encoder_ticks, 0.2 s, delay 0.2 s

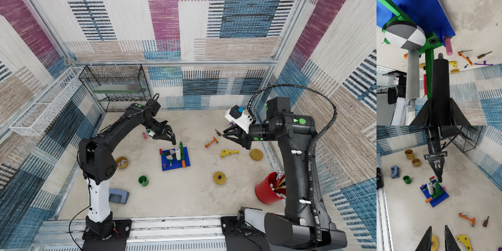R joints -10 77 95 -85 -54 -61, 265 -208 349, 36 75 -55, 90 -44 -2, 15. L joints -24 122 115 -71 42 -96, 373 19 168, -14 -67 -73, 94 -32 12, 23. Camera -45 -60 794, 62 -1 -78, -3 -100 -1
1938,2919,3133,1084,1438,1357,15,1780,3441,3361,1241,2524,956,23

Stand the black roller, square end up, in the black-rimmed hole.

1938,2919,3133,1084,1438,1357,16,1771,3463,3365,1238,2553,924,0
